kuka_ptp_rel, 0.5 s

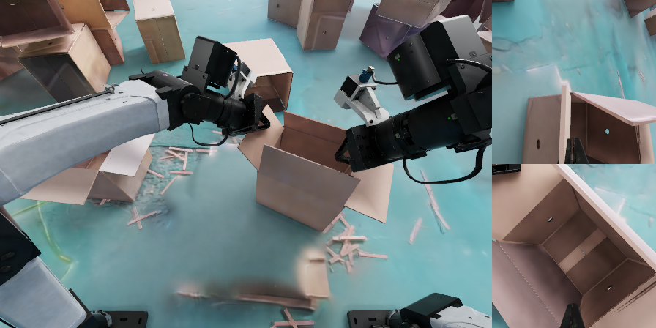R joints 20 75 78 -66 -10 3, 276 -182 232, 36 32 -88, 35 -92 -18, 0. L joints -35 110 93 -27 24 -33, 395 -48 200, 32 -72 -62, -34 -70 63, 3. Camera 37 -7 554, 57 1 -82, 0 -100 -2

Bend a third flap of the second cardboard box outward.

R: PTP_REL {A1 12.21, A2 -5.76, A3 -2.91, A4 -1.96, A5 5.61, A6 10.78}
R: GRIP(0.5)
L: PTP_REL {A1 3.70, A2 -0.05, A3 -8.21, A4 13.63, A5 10.39, A6 -8.50}
L: GRIP(0.0)
